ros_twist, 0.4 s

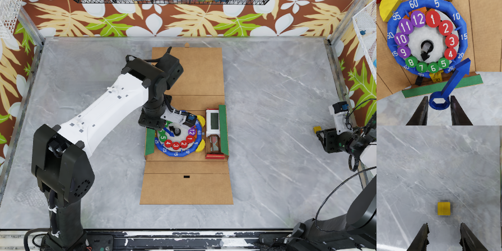R 332 -447 48, 61 10 -79, 17 -99 0, 42. L 337 80 121, 2 -2 -100, -96 28 -2, 24. Camera -4 -2 854, 41 -1 -91, -1 -100 0

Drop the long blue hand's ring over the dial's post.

right_twist: {linear: {x: 0.000, y: 0.000, z: 0.000}, angular: {x: 0.00, y: 0.00, z: 0.00}}
right_gripper: {position: 0.042}
left_twist: {linear: {x: 0.038, y: -0.083, z: -0.023}, angular: {x: -0.02, y: -0.01, z: -0.40}}
left_gripper: {position: 0.000}
